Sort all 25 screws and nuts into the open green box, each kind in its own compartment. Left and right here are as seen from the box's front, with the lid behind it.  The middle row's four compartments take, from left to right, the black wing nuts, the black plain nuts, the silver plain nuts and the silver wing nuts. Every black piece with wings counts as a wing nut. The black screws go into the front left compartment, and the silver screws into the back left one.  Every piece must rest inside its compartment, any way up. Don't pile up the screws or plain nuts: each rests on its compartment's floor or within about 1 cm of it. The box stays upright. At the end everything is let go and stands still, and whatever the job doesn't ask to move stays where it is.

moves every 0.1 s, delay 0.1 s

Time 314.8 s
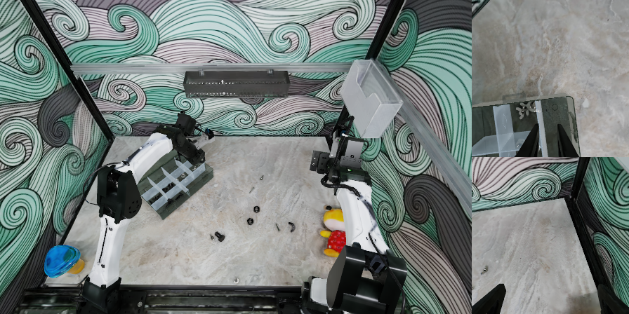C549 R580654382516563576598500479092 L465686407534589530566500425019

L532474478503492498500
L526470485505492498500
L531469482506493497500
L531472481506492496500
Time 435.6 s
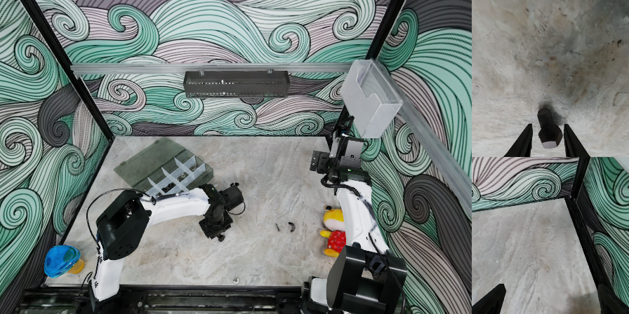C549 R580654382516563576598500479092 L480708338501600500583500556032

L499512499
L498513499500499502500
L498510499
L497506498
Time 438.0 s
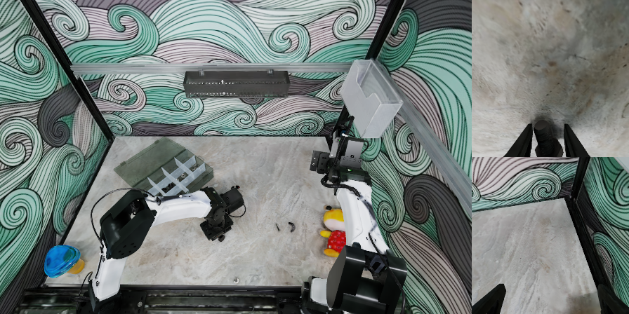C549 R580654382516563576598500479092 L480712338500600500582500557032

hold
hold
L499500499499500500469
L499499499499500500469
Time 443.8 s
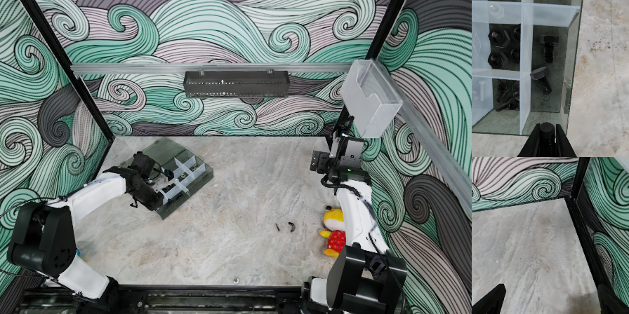C549 R580654382516563576598500479092 L424694362515597519579500439016

L505492511505501496490
L505493509505501496490
L504493509505501496490
L504493509505501496490
L504493509505501497490
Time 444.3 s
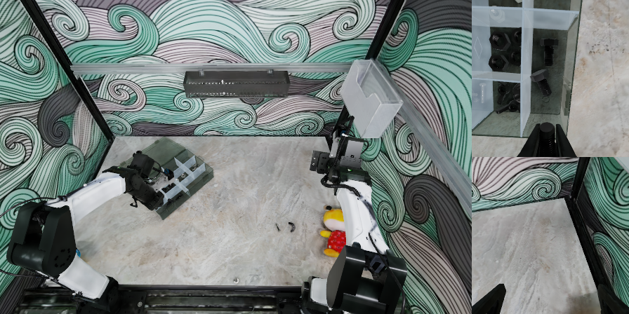C549 R580654382516563576598500479092 L425694362516597520579499438016

L504493508504501497490
L504493508504501497490
L504493508504501497490
L504493508504501497490
L504493508504501497490
L503493508504501497490
L502493508504501498490
L501494507504500499490
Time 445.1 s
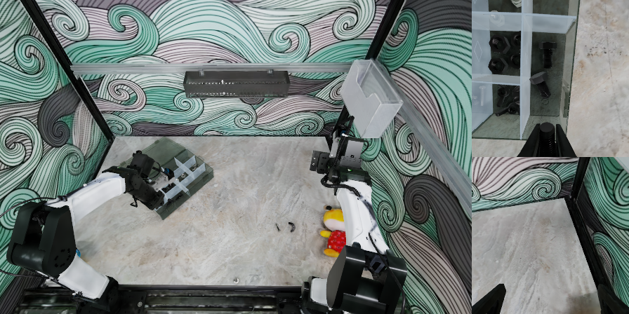C549 R580654382516563576598500479092 L425694363518596521578499438016

L501503506503500499490
L500510506503500499490
L500516505
L499520502
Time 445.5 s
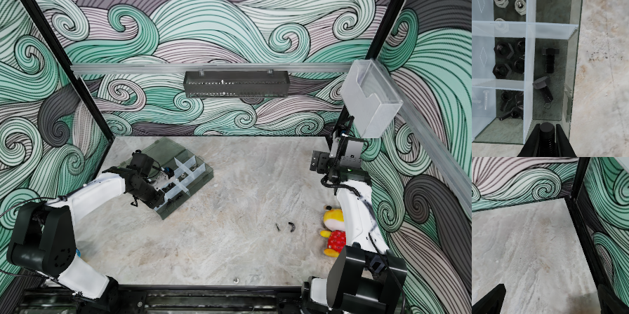C549 R580654382516563576598500479092 L425695364519595523578500438016

L499518502
L499514503
L500512504
L500512503
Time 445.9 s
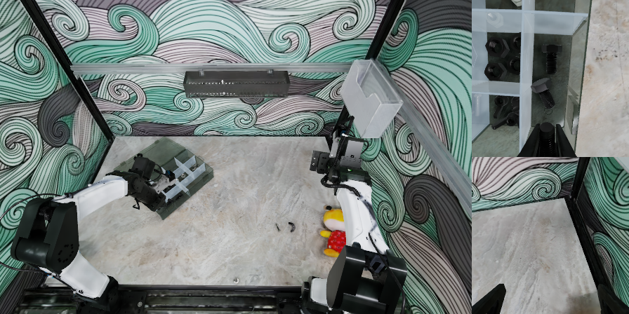C549 R580654382516563576598500479092 L425699365519596523578500438016

L500512501
L499512500
L499508500
L499506500
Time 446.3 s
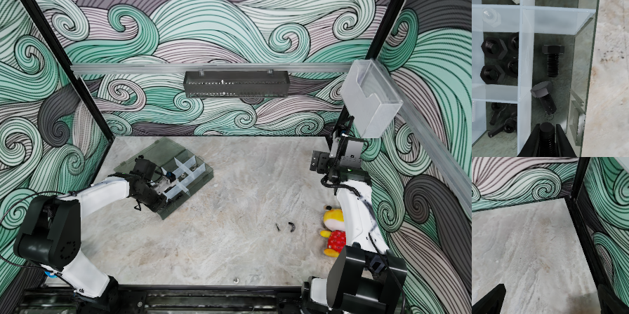C549 R580654382516563576598500479092 L425702365519595523578500438016

L500504500
L500504499
L499504498
L499504498
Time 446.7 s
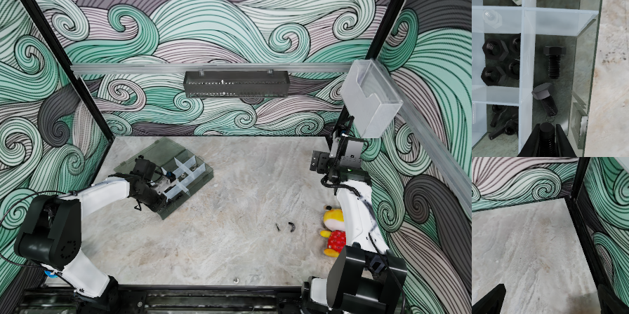C549 R580654382516563576598500479092 L425702366519595524578500438016

L499504498
L499504498
L500504498
L500504498
L500504498
L500504498
L500503498
L500503498
L500503498
L500503498
L499503498
L500503498
L500503498
L500502499
L500502499
L500502499
L500502499
L500502499
L500502499
hold
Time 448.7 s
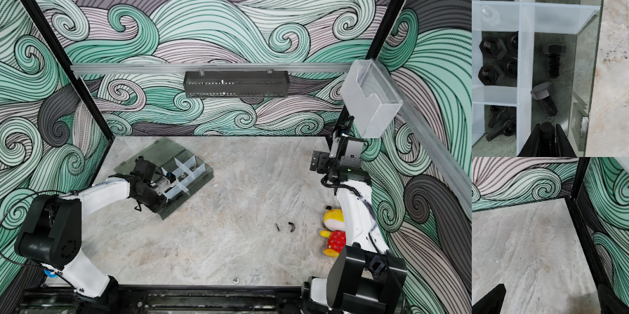C549 R580654382516563576598500479092 L425703365519595524578500438016

hold
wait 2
L500500500500500500514
L500500500500500500508
L500500499500500500506
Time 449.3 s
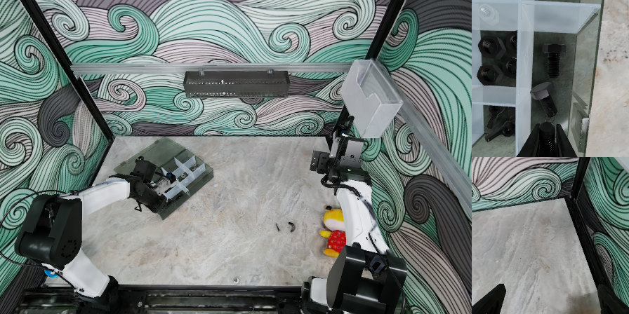C549 R580654382516563576598500479092 L425703365519595524578500438021

L500500499
hold
hold
hold
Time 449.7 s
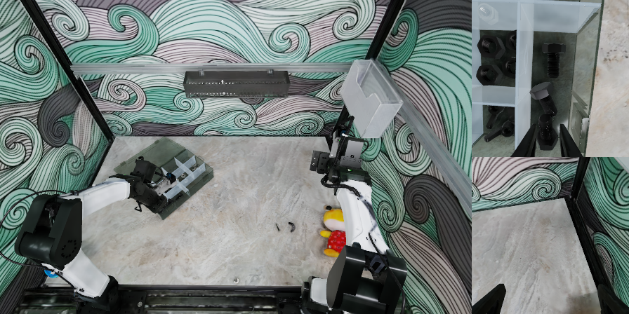C549 R580654382516563576598500479092 L425704365519595523578500438023

L500487500
L500474500
L502453499
L505433501
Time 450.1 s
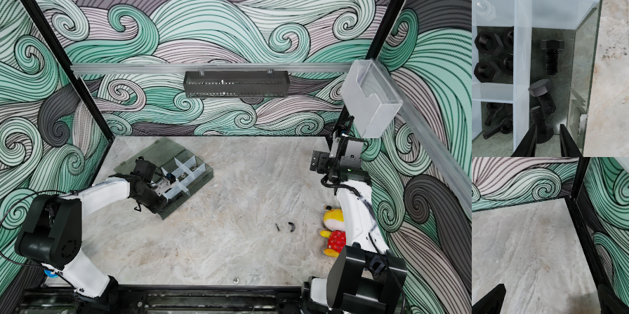C549 R580654382516563576598500479092 L425702364519596521578499438023

L519441495504498498500
L530460486503496498500
L540483476501494498500
L540493477500492498506
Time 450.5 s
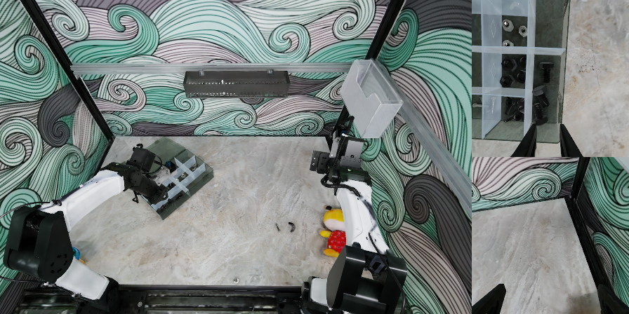C549 R580654382516563576598500479092 L432686365522594527578500437023

L537495481502489498506
L536492488505488498500
L525490496507489498500
L525490498508489497500
